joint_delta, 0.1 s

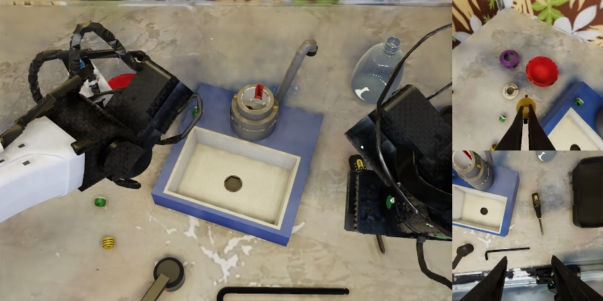R joints 39 67 69 -77 14 43, 198 -189 198, 34 -3 -94, -9 -100 0, 65. L joints -39 93 67 -43 -40 -61, 348 170 140, 62 32 -71, 49 -87 3, 8. Camera 4 0 696, 48 0 -88, 0 -100 0

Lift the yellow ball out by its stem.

R500500500500500500501 L513493462484472454492
